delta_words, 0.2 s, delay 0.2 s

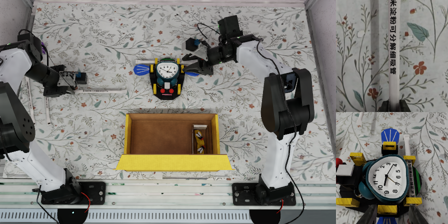R 69 789 436, -84 55 2, 2 -1 100, 40. L -328 820 349, 34 94 1, -1 1 -100, 10. Camera 867, 1 95 31, 100 -1 0

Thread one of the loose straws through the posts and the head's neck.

R left 5 down 13 near 5 tipnear 1 tipright 1 close 1 L close 3
